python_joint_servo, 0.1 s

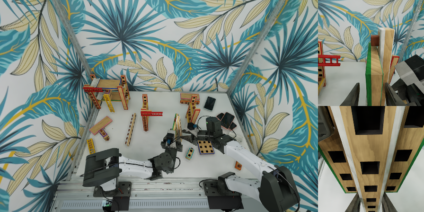R joints 20 66 36 -5 -47 -34, 250 -83 177, 26 88 -39, 96 -25 8, 31. L joints -79 91 40 64 -65 2, 221 -29 262, 97 -24 8, -25 -95 17, 39. Camera -114 65 896, 62 -2 -78, -1 -100 2
right.servo_j([0.355, 1.155, 0.622, -0.083, -0.820, -0.591])
right.gripper.move(0.031)
left.servo_j([-1.387, 1.594, 0.700, 1.121, -1.127, 0.030])
left.gripper.move(0.039)

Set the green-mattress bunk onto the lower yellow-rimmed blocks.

right.gripper.move(0.000)
left.servo_j([-1.387, 1.589, 0.705, 1.095, -1.120, 0.006])
left.gripper.move(0.000)
